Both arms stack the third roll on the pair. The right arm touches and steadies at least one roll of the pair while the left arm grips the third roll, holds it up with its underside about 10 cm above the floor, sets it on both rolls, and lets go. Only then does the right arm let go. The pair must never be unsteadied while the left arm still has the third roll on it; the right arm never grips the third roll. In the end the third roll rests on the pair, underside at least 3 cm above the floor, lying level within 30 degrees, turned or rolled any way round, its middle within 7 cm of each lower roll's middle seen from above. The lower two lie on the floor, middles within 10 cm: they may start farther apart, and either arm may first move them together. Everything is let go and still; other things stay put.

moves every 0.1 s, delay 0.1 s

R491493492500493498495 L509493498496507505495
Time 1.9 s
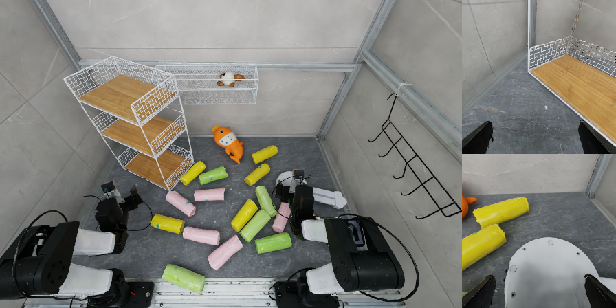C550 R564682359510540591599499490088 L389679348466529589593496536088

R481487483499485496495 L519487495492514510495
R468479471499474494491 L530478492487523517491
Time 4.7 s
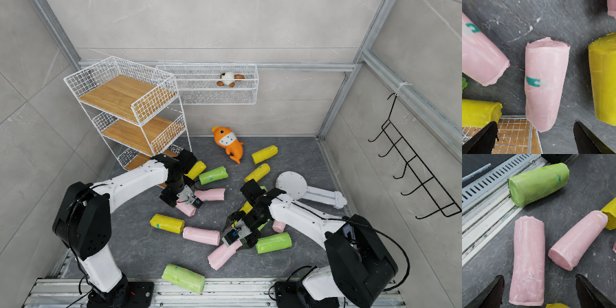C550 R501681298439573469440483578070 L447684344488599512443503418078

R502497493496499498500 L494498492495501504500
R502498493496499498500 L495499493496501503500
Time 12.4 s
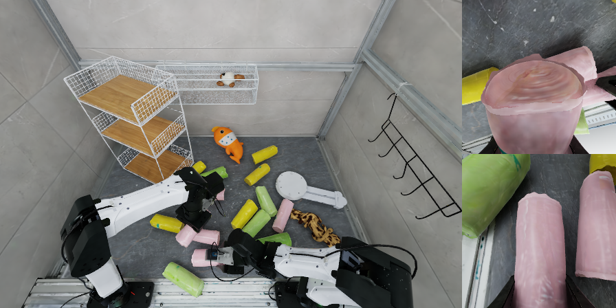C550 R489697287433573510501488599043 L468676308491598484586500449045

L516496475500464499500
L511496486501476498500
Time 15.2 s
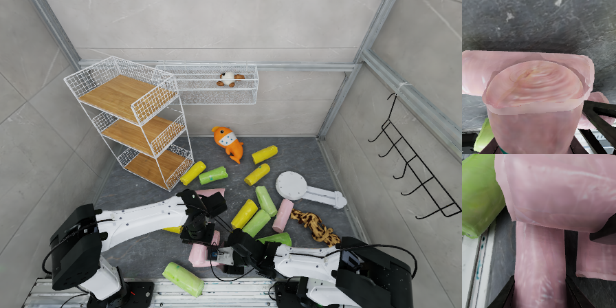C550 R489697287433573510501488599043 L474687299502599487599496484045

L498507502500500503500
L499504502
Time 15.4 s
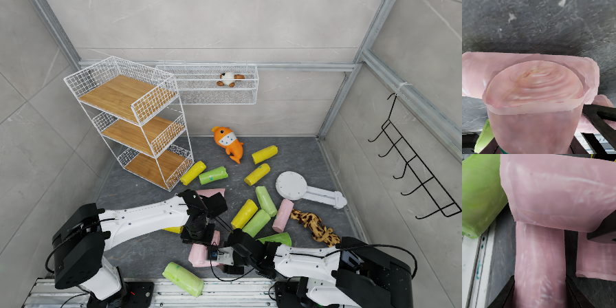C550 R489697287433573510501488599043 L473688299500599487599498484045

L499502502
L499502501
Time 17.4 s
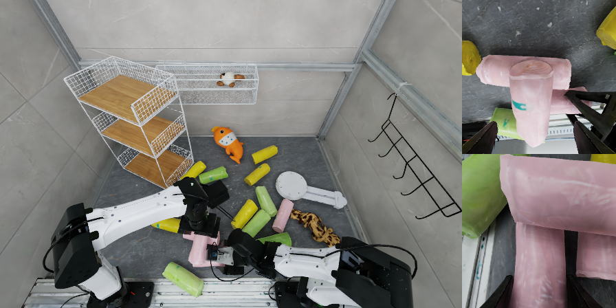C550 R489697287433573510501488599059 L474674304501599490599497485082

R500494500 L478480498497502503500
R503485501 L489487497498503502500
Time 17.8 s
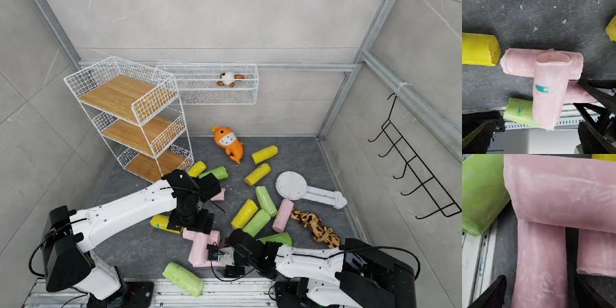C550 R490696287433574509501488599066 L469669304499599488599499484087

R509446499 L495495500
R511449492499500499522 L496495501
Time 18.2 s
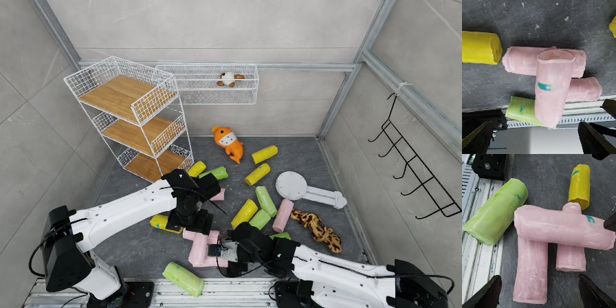C550 R491679287429569512501485599082 L468669304498599487599500484087

R515492487496500493500 L498496500
R510496495497502495500 L499497500
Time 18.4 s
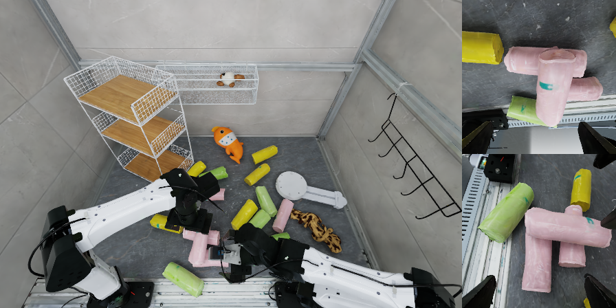C550 R493676284430571510499486599088 L467668304498599487599500483087

R504495500499502497500
R501492502
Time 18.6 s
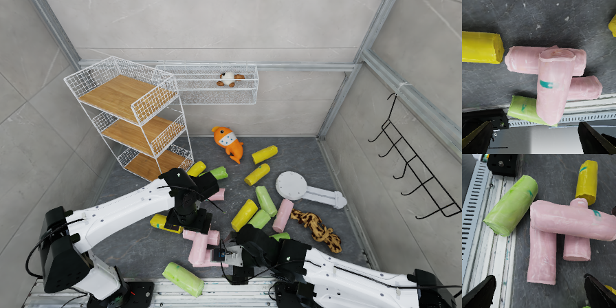C550 R495677283433573508499488599088 L467667304499599487599499483087

R499490503
R497489503
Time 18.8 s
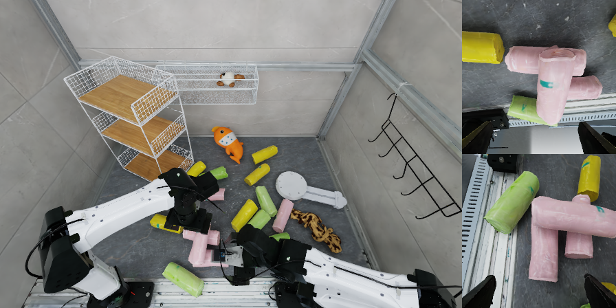C550 R496677282434574508499489599088 L467667304499599487598499483087

R497489504501502502500
R497490503
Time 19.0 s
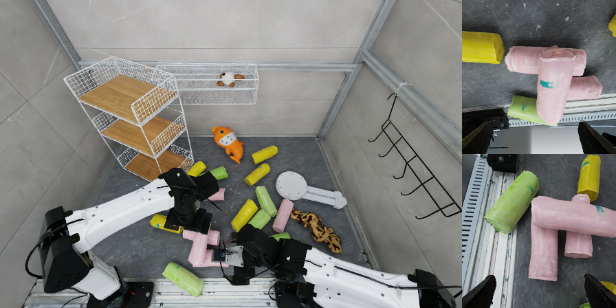C550 R496677283434574508499489599088 L467667304499599487598499483087

R498494501
R500498501
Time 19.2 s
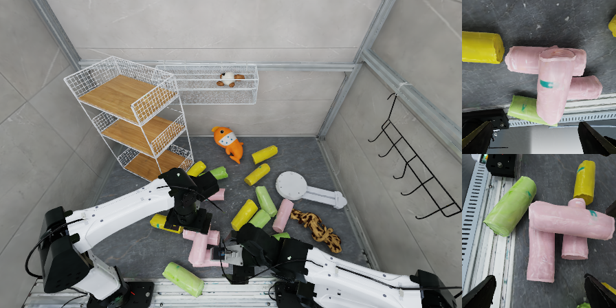C550 R495675283433573509500488599088 L467667304499599487598499483087

hold
hold
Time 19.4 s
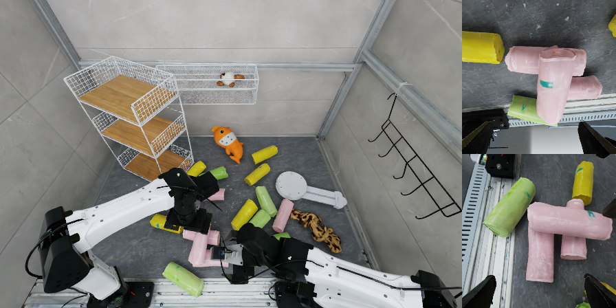C550 R495675283433573509501488599088 L467667304499599487598499483087

hold
hold
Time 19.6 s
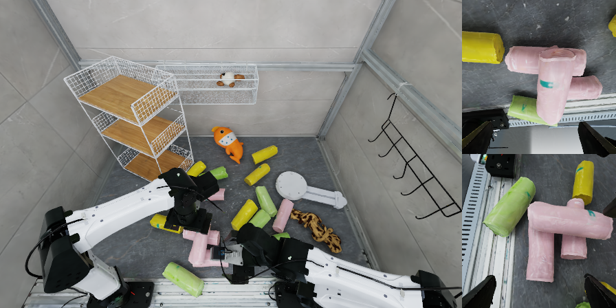C550 R495675283433573509501488599088 L467667304499599487599499483087

hold
hold
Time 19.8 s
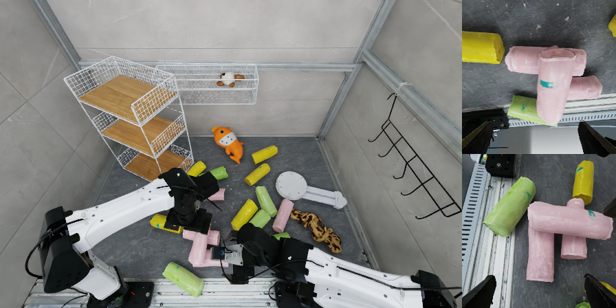C550 R495675283433573509501488599088 L467667304499599487599499483087

hold
hold
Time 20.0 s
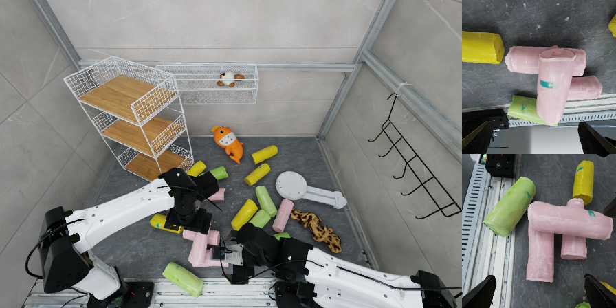C550 R495675283433573509501488599088 L467667304499599487599499483087

hold
hold
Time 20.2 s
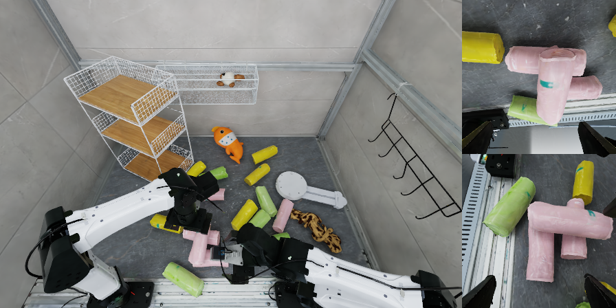C550 R495675283433573509501488599088 L467667304499599487599499483087

hold
hold
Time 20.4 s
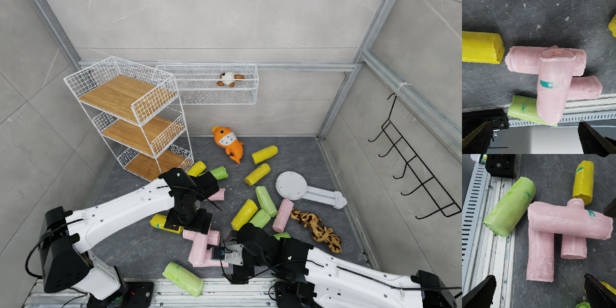C550 R495675283433573509501488599088 L467667304499599487599499483087

hold
hold
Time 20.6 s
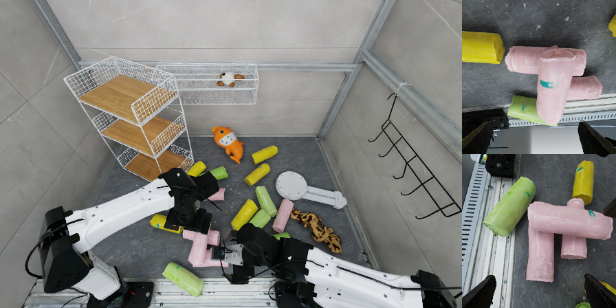C550 R495675283433573509501488599088 L467667304499599487599499483087

done
